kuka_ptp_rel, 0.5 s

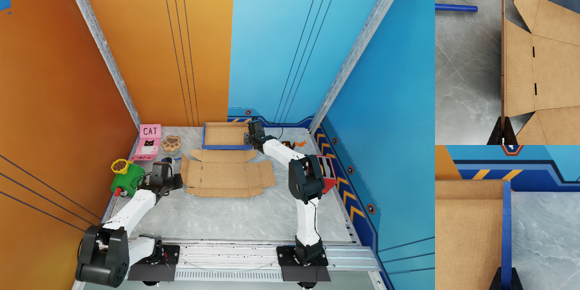R joints 21 123 97 -16 16 14, 563 -141 127, 76 -1 -64, -1 -100 0, 8. L joints -7 68 34 -17 11 -19, 305 234 96, 60 -26 -75, 1 -94 34, 2. Camera -123 40 882, 64 1 -77, 1 -100 0

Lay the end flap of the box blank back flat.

R: PTP_REL {A1 -1.73, A2 12.38, A3 18.12, A4 -5.35, A5 -1.23, A6 -1.06}
R: GRIP(0.0)
L: PTP_REL {A1 -4.36, A2 -18.78, A3 -7.19, A4 -11.75, A5 -3.35, A6 -3.67}
L: GRIP(0.0)
